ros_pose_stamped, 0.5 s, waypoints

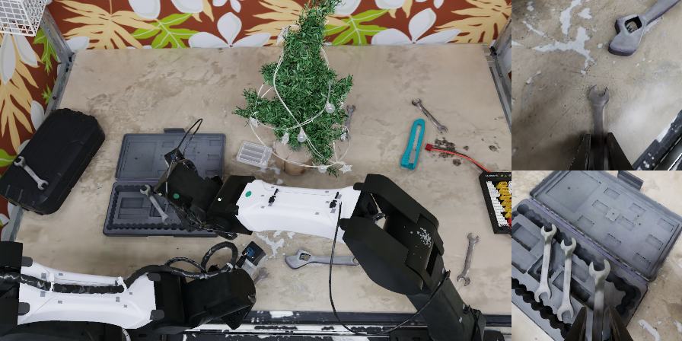R 275 165 71, 53 35 -77, 58 -81 3, 21. L 108 59 14, 40 -42 -81, -69 -72 3, 13. Camera -119 1 853, 50 5 -86, 2 -100 -4
right_pose: {position: {x: 0.2748, y: 0.1647, z: 0.0709}, orientation: {x: -0.894, y: -0.293, z: -0.326, w: 0.089}}
right_gripper: {position: 0.0208}
left_pose: {position: {x: 0.1083, y: 0.0593, z: 0.0144}, orientation: {x: 0.885, y: -0.350, z: 0.278, w: 0.127}}
left_gripper: {position: 0.0126}

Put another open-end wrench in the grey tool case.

right_pose: {position: {x: 0.2773, y: 0.1753, z: 0.0520}, orientation: {x: -0.885, y: -0.301, z: -0.337, w: 0.112}}
right_gripper: {position: 0.0000}
left_pose: {position: {x: 0.1064, y: 0.0706, z: 0.0029}, orientation: {x: 0.890, y: -0.357, z: 0.265, w: 0.105}}
left_gripper: {position: 0.0000}
